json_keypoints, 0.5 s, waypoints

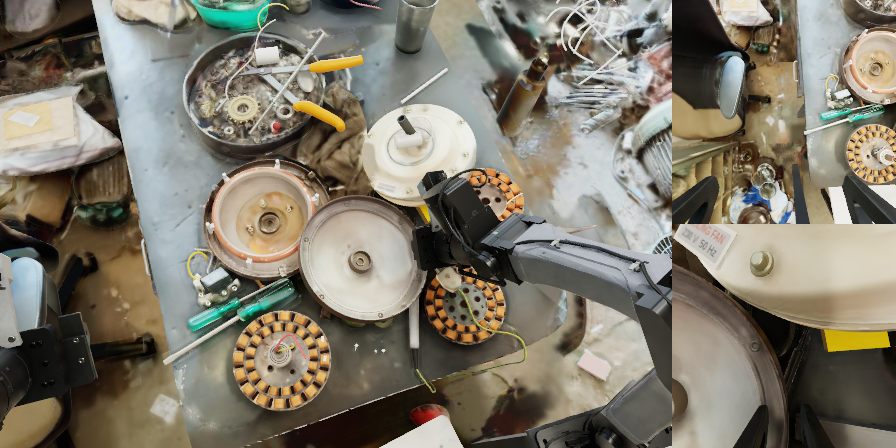R 361 -152 38, 42 18 -89, -2 -98 -21, 25. L 277 353 330, 51 2 -86, -2 -100 -4, 92. Camera 77 84 924, 37 -11 -92, -28 -96 0
{"right": {"points": [310.2, -173.9, 144.2, 361.3, -129.9, 42.4, 360.6, -174.0, 33.0]}, "left": {"points": [215.8, 350.7, 433.8, 275.4, 296.9, 328.5, 278.1, 408.8, 332.4]}}

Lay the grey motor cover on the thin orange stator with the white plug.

{"right": {"points": [309.7, -174.1, 153.3, 360.7, -142.6, 48.9, 360.4, -162.1, 44.7]}, "left": {"points": [215.8, 350.7, 433.9, 275.4, 296.9, 328.5, 278.1, 408.8, 332.5]}}
